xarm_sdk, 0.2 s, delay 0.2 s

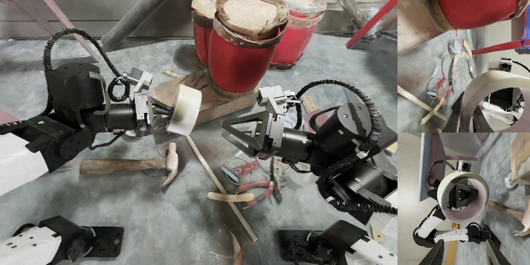R 217 -55 255, 28 96 -7, 15 -11 -98, 50. L 273 62 219, 27 -91 -32, -10 -36 93, 14. Camera 55 0 562, 45 1 -89, 2 -100 -1
right.set_servo_cartesian([216.5, -54.6, 254.6, -93.8, -9.9, -15.6])
right.set_gripper_position(452)
left.set_servo_cartesian([272.8, 62.1, 219.0, 109.2, -10.9, 12.8])
left.set_gripper_position(128)

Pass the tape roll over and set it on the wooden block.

right.set_servo_cartesian([205.6, -59.0, 185.6, -116.8, -14.6, 2.1])
right.set_gripper_position(450)
left.set_servo_cartesian([308.4, 80.2, 193.8, 131.1, -16.2, 5.6])
left.set_gripper_position(63)
